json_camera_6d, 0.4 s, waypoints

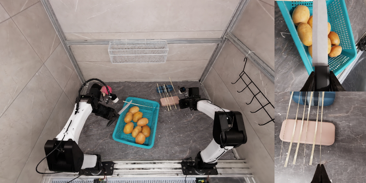R 339 89 958, -14 8 99, 96 -22 15, 1. L -134 153 764, 60 43 67, 71 9 -69, 24. Camera 883, -1 -65 -76
{"right": {"position": [0.339, 0.089, 0.958], "rotation": [-0.226, -0.973, 0.050, 0.965, -0.216, 0.151], "gripper": 0.001}, "left": {"position": [-0.134, 0.153, 0.764], "rotation": [0.357, -0.899, 0.253, 0.714, 0.088, -0.694], "gripper": 0.024}}

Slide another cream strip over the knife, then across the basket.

{"right": {"position": [0.292, 0.071, 0.867], "rotation": [-0.304, -0.952, 0.022, 0.928, -0.291, 0.233], "gripper": 0.000}, "left": {"position": [-0.134, 0.152, 0.764], "rotation": [0.357, -0.899, 0.253, 0.714, 0.089, -0.694], "gripper": 0.000}}
